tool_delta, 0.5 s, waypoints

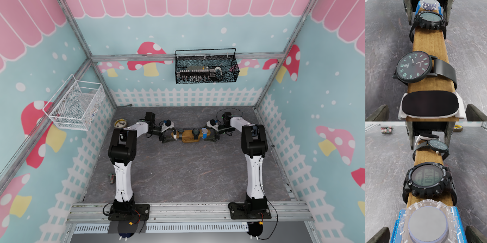R 142 825 548, -94 33 -8, -8 0 100, 84. L -61 818 540, 90 43 4, 6 -3 -100, 82. Camera 888, 0 78 62, 100 0 0

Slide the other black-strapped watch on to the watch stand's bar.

R506501451499500500501 L506502449500500500502
